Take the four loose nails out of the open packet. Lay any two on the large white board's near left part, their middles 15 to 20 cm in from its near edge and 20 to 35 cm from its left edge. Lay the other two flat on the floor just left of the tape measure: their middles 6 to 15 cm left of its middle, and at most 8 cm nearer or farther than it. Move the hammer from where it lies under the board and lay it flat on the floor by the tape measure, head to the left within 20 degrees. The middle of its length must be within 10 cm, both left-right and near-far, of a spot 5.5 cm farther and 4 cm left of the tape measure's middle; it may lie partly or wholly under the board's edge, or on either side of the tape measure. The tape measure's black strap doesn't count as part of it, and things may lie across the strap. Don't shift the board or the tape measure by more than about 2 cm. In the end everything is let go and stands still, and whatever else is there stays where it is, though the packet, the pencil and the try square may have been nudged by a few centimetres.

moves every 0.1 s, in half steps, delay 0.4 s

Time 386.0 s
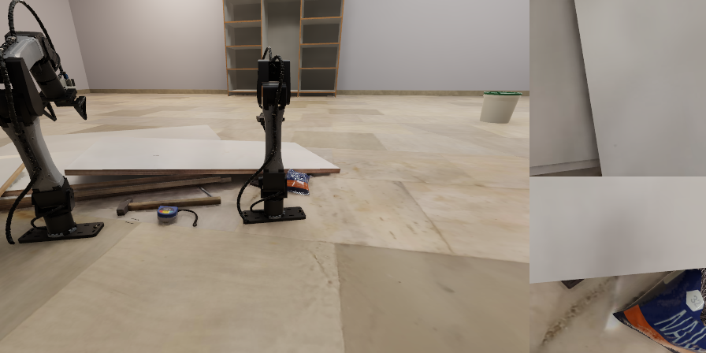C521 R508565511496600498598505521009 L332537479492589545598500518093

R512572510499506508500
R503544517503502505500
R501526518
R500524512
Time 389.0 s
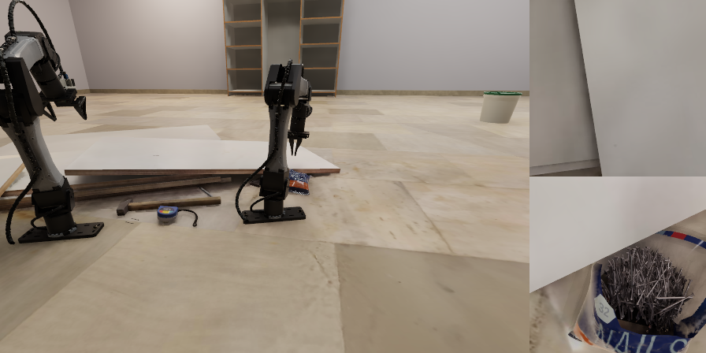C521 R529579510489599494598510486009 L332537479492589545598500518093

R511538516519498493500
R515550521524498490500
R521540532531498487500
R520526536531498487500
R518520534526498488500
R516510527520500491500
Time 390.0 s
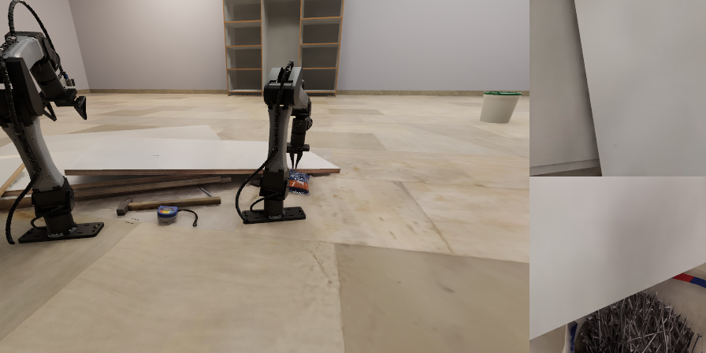C521 R531593511491600501599509488009 L332537479492589545598500518093

R503488507507500497500
R503488505507500497500
R503488505505500497500
R502488502505500497500
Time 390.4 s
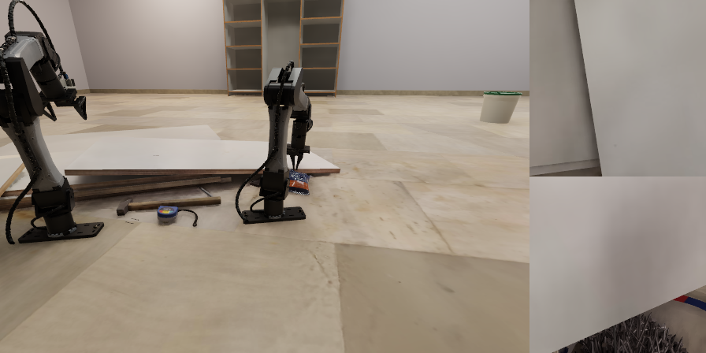C521 R532594512493600505599508488009 L332537479492589545598500518093

R501488504505500497500
R502488502505500497500
R502488502505500497500
R502488502505500497500
R503488505505500497500
R502488502505500497500
R502502500500500498500
R502516498496500501500
R501526494491500503500
R501536492487500504500
R499536492487500504500
R499532494489500504500
R501526494491500503500
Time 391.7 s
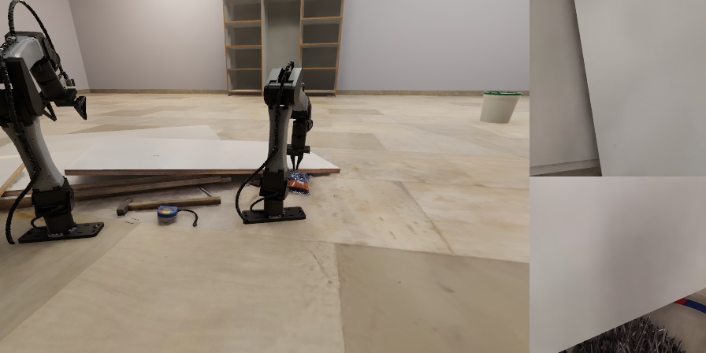C521 R532595512492600505599508488009 L332537479492589545598500518093

R499522494491500503500
R499522494491500503500
R499522494491500503500
R499522494491500503500
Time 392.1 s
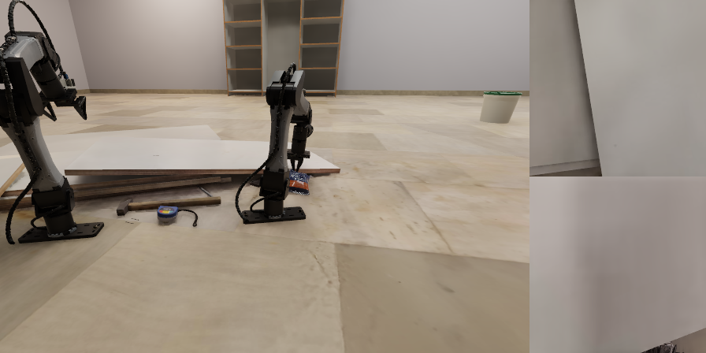C521 R532600511490599498599510487009 L332537479492589545598500518093

R499522494491500503500
R499514496
R499514496
R499514496496500501491
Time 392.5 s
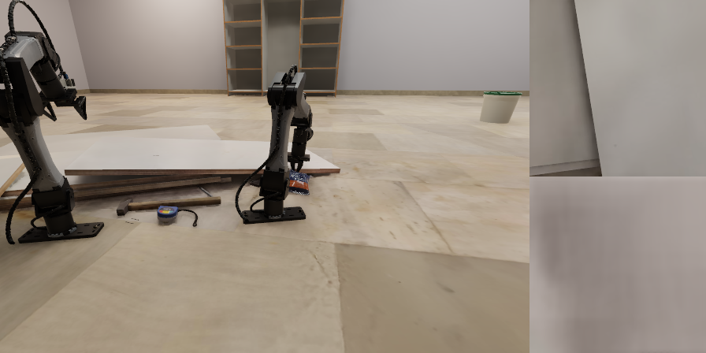C521 R531603510489599494599511487009 L332537479492589545598500518093

R499514496496500501491
R499512496
R499512496
R499512496
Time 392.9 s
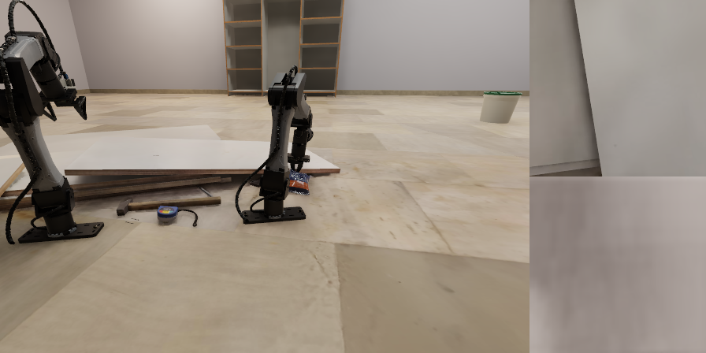C521 R531604510488599494599511487005 L332537479492589545598500518093

R502496498
R506478503500500500500
R512448510
R520420516
R518386515
R509370504
R498382487
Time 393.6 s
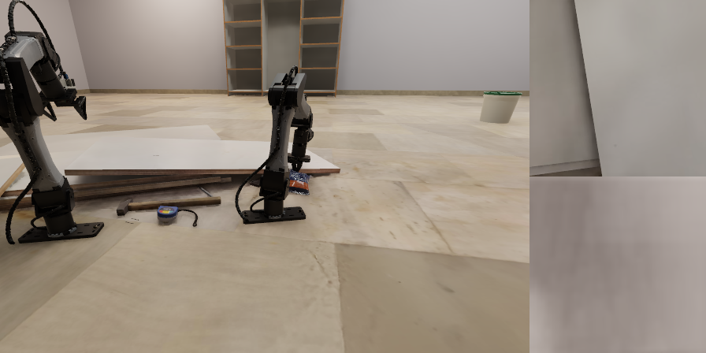C521 R532604510488599493599511487000 L332537479492589545598500518093

R492396478494500501500
R491432472494500501500
R492456474
R493468481
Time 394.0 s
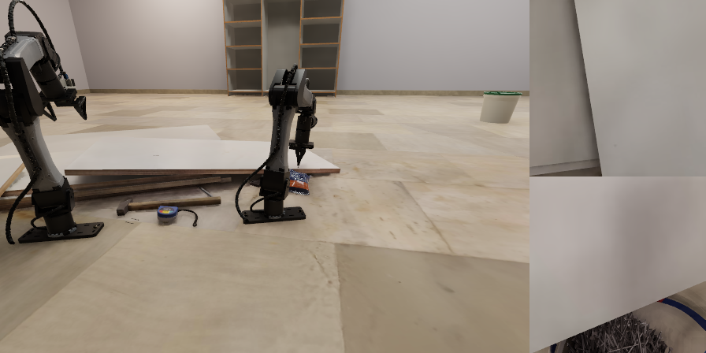C521 R535591515489599497599510487000 L332537479492589545598500518093

R498472489
R499472494
R501472496
R500472498
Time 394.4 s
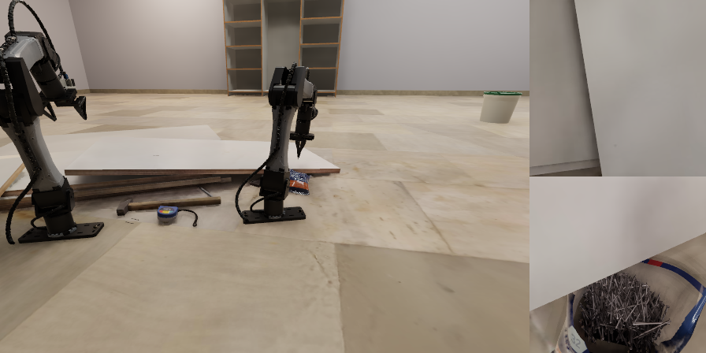C521 R535582514488599493598511487000 L332537479492589545598500518093

R500472498
R500472498
R500472498
R502472498
R502476500
R502484500
R502492498
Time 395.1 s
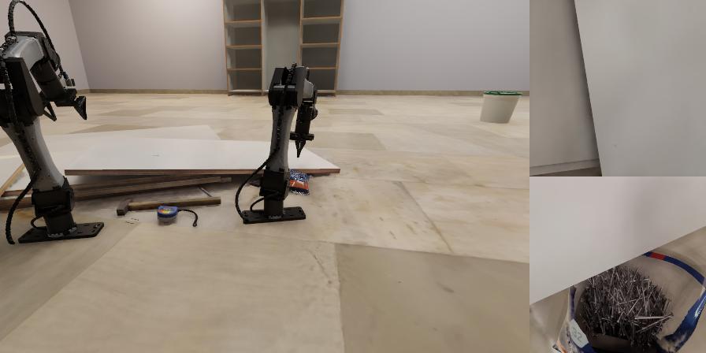C521 R534581513487599492598512487000 L332537479492589545598500518093

R502494498
R502494498
R502494498
R502494498
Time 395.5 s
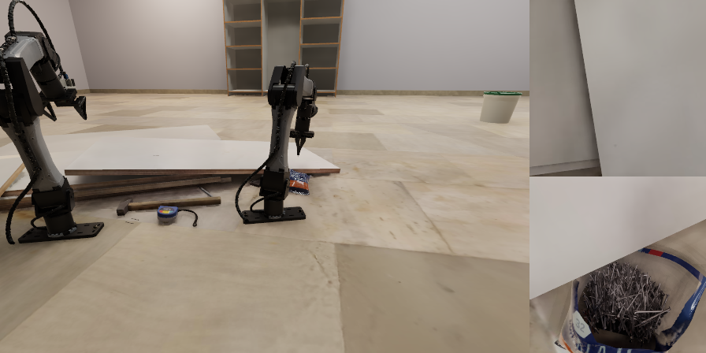C521 R534579513488599494598511487000 L332537479492589545598500518093

R502494500
R502494500
R502494500
R502494500
R502494500
R502494500
R502496500
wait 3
R473494503502490498500
R448488505507482497500
R403480509513468496500
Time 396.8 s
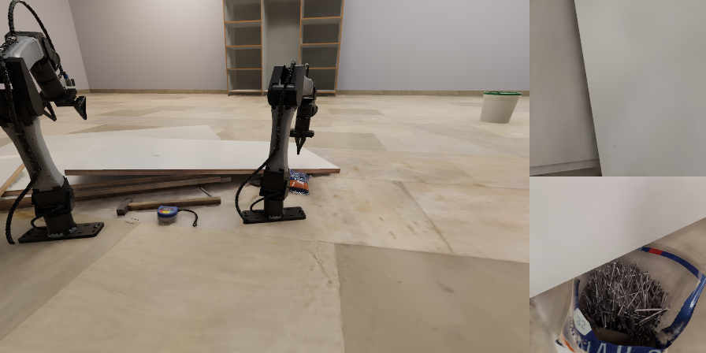C521 R534578513488599494599511487000 L332537479492589545598500518093

R368478509517456495500
R349480514523450498500
R345480517525448498500
R344482521526450501500
R342484523528448503500
R340486522530448505500
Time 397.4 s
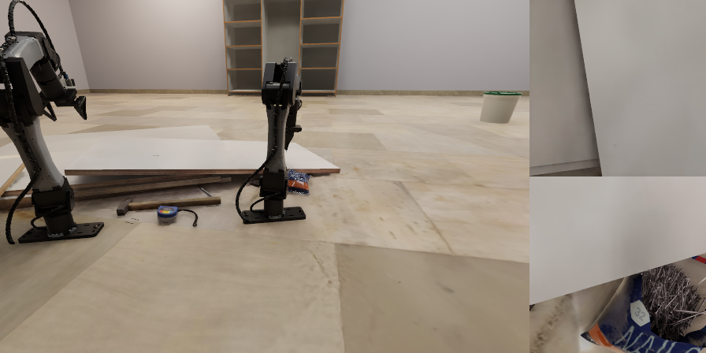C521 R518573514492600500599508508000 L332537479492589545598500518093

R340486522529446507500
R337484524531444508500
R335480528533442510500
R328476532535436510500
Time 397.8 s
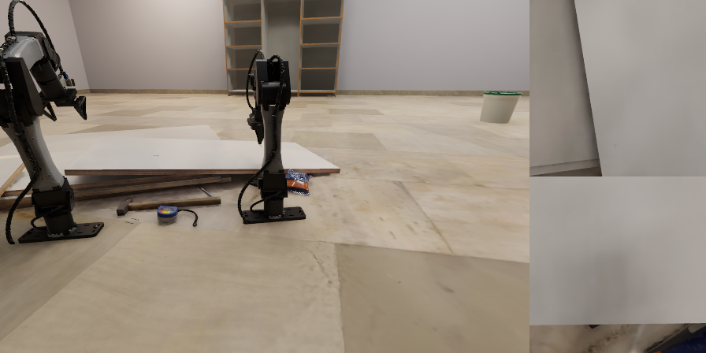C521 R491567515490599511591504541000 L332537479492589545598500518093

R323482536535434510500
R321490533533432508500
R320492531535430506500
R318490529537428507500
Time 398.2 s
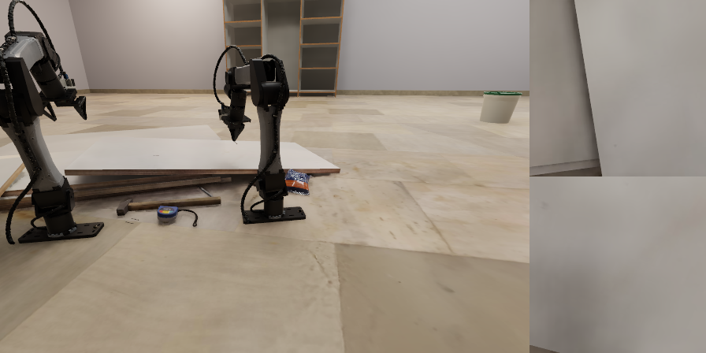C521 R465563514481596520573500569000 L332537479492589545598500518093

R315488526542426505500
R315490522542426505500
R314496520544426504500
R333526523538438503500
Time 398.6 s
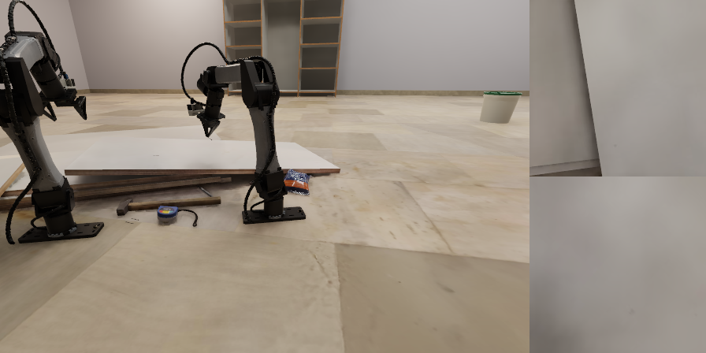C521 R438560515469592525543490590000 L332537479492589545598500518093

R353558525532448502500
R395584528522466500500
R421594531516480501500
R449576525511490504500
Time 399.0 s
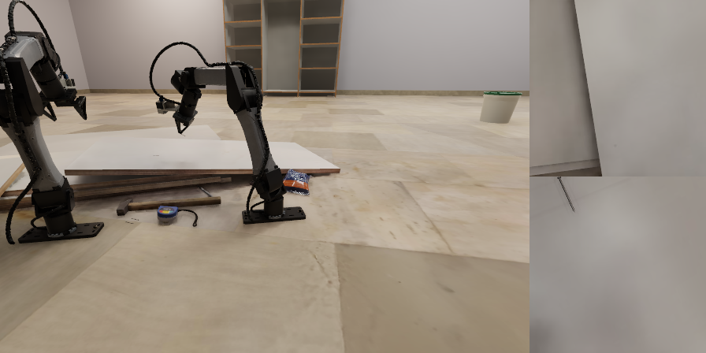C521 R410556516457586528508472596000 L332537479492589545598500518093

R464566518507494505500
R472562511505496505500
R474560510505498505500
R476548508
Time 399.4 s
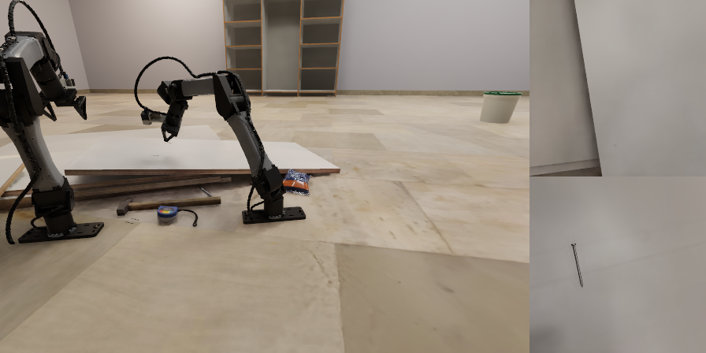C521 R397566518453584528491464593000 L332537479492589545598500518093

R476534508
R476522508503498505514
R479524504501498504511
R481526503502498502507
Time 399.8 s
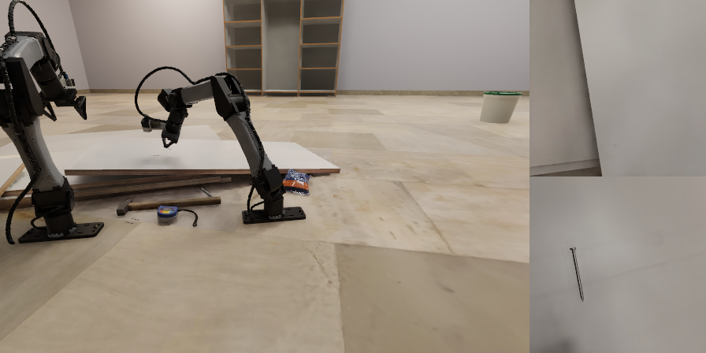C521 R396573519453583529490462592000 L332537479492589545598500518093

R481526503
R481526503
R481526503
R481526503
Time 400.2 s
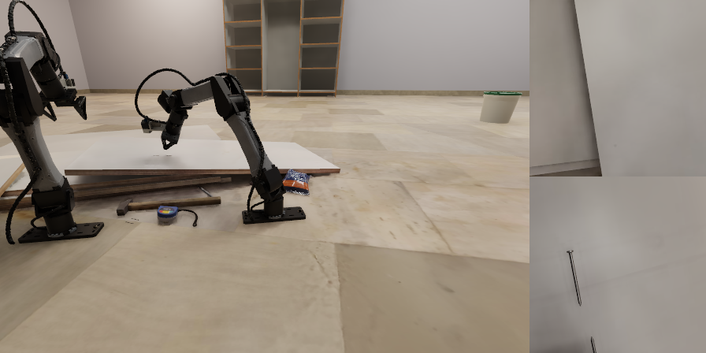C521 R395573520452583530490461592012 L332537479492589545598500518093

R481526503
R481526503
R481526503
R486528502
R492524501
R498516502
R498508502
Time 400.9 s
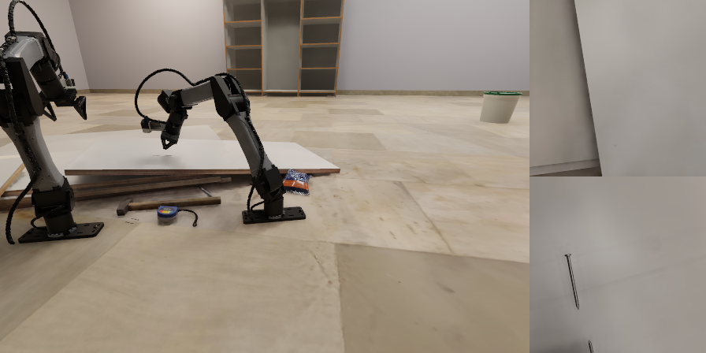C521 R395573520452582530490461591011 L332537479492589545598500518093

R498506502
R500508500
R500508500
R500508500
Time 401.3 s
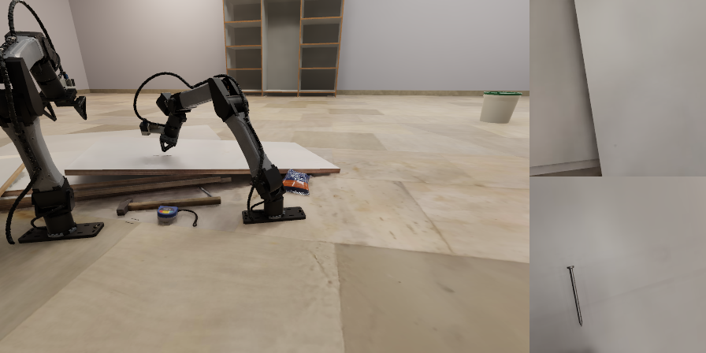C521 R393576520451582530490460591011 L332537479492589545598500518093

R500508500
R500508500
R500508500
R500508500
R500508500
R507486497
R512462492
R531428487498504500539
R544392483498508502539
R584380482495524507521
R620376478494540513500
R656394481489556514500
R671420486485566514500
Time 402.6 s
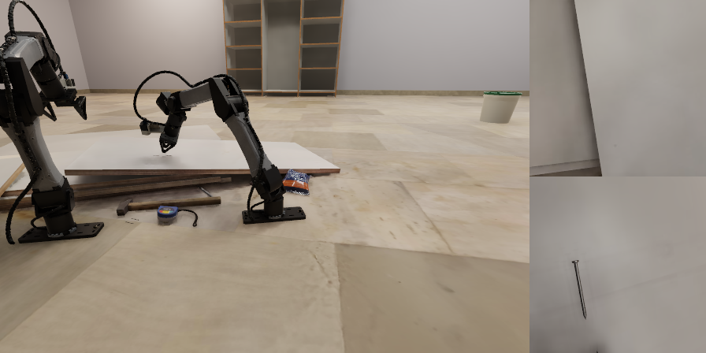C521 R394574519453583529489462592039 L332537479492589545598500518093

R671444488483570513500
R669458485481572513500
R670458483481572515500
R668454481481572515500
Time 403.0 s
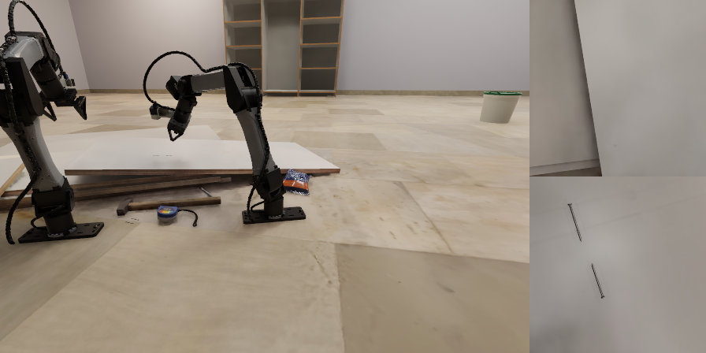C521 R410559516454582534506465593050 L332537479492589545598500518093

R658456479483568515500
R644462477483562513500
R620476475484552509500
R600482475484542507500
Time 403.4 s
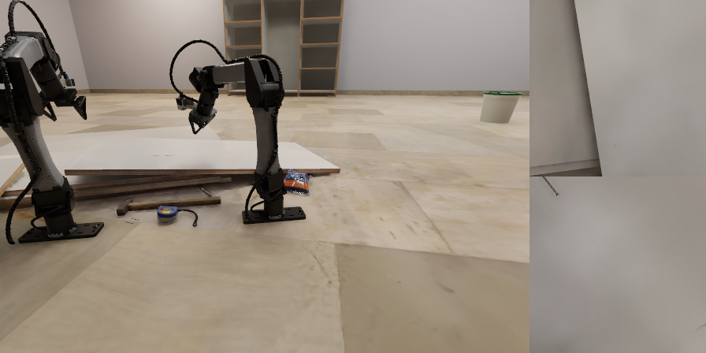C521 R433554515462583541535472589050 L332537479492589545598500518093

R565492477489528504500
R538496480491516503500
R519496483496508501500
R515496486498506502500
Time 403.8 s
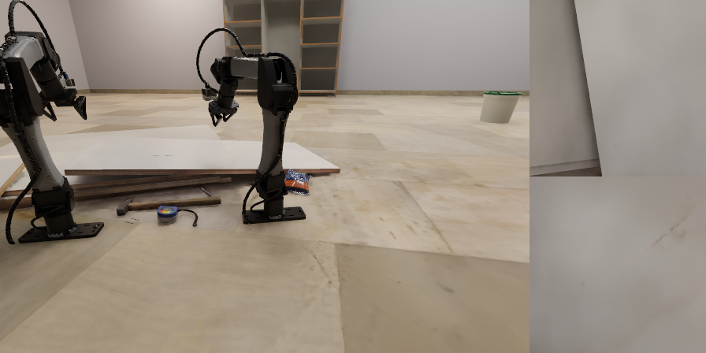C521 R456546514470583547565482574050 L332537479492589545598500518093

R512494488500506502500
R512494488
R512492488
R514490490
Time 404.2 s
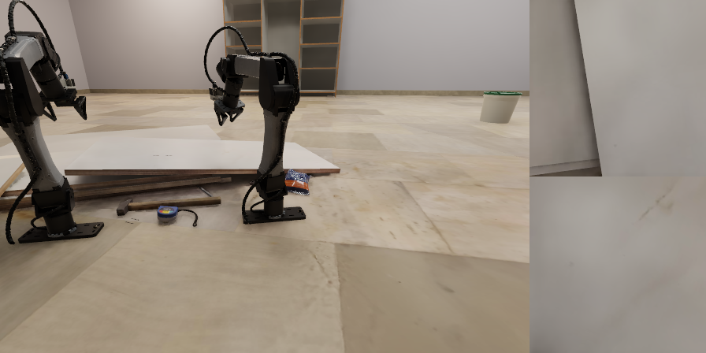C521 R461546513473585546571485569050 L332537479492589545598500518093

R514490490
R512490490
R512490490
R512490490
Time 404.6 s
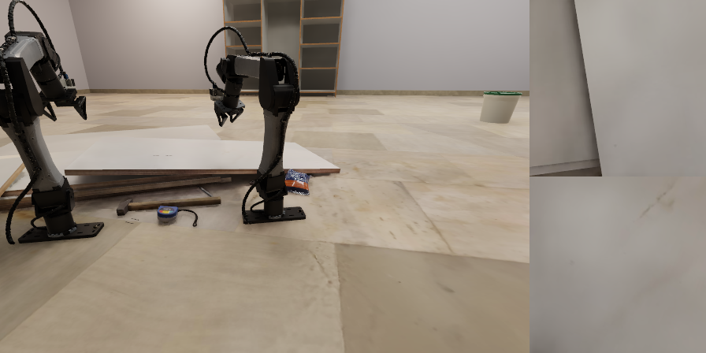C521 R461547513474585546571485569050 L332537479492589545598500518093

R514490490
R512490490
R512490490
R512490490
R512490490
R512490490
R512490490
R512492492
R510494492
R509494494
R509494494
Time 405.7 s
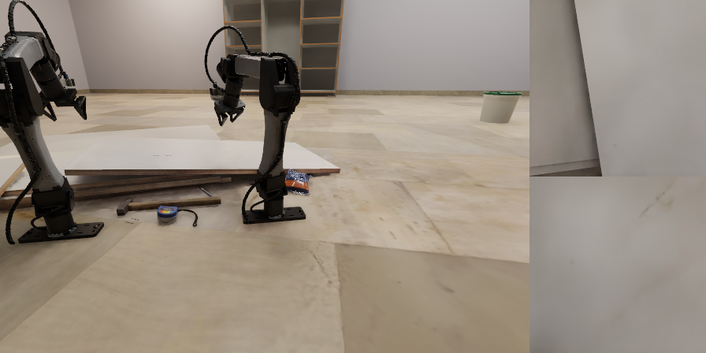C521 R462546512473585546571485568050 L332537479492589545598500518093

done
